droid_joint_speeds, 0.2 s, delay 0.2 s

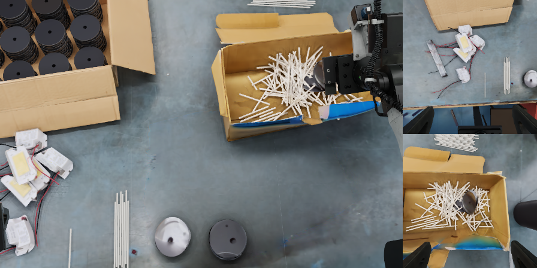R joints 2 125 129 -62 0 -4, 541 -288 218, 53 1 -85, 10 -99 5, 93. L joints 13 77 97 -85 6 12, 268 355 311, 44 -1 -90, 1 -100 2, 94. Camera 119 14 1071, 33 -1 -94, -4 -100 0

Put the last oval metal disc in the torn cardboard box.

[0.00, -0.28, -0.33, 0.06, 0.00, 0.00, 0.00, 0.00, 0.00, 0.00, 0.00, 0.00, 0.00, 0.00]
